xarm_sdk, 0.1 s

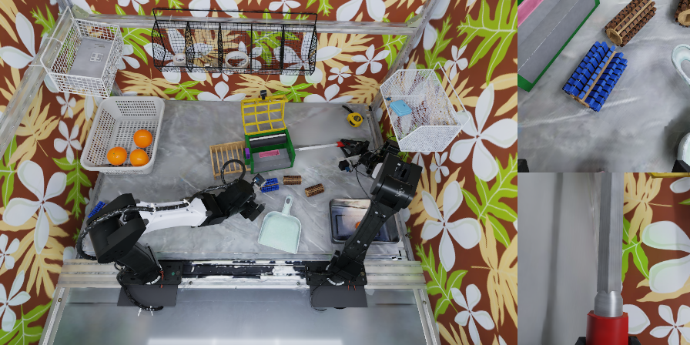R 488 -385 69, 72 66 -20, 23 5 97, 24. L 246 -27 91, 55 -47 -69, -73 -68 -12, 89. Camera -161 -26 981, 49 -2 -87, 0 -100 2
right.set_servo_cartesian([487.5, -385.3, 68.7, 101.8, -6.6, 130.9])
right.set_gripper_position(223)
left.set_servo_cartesian([245.9, -27.2, 90.6, -170.1, -45.9, -54.1])
left.set_gripper_position(825)

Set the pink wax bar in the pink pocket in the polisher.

right.set_servo_cartesian([487.6, -385.4, 68.8, 101.7, -6.5, 130.9])
right.set_gripper_position(166)
left.set_servo_cartesian([237.8, 0.4, 97.1, -174.4, -51.5, -42.4])
left.set_gripper_position(837)
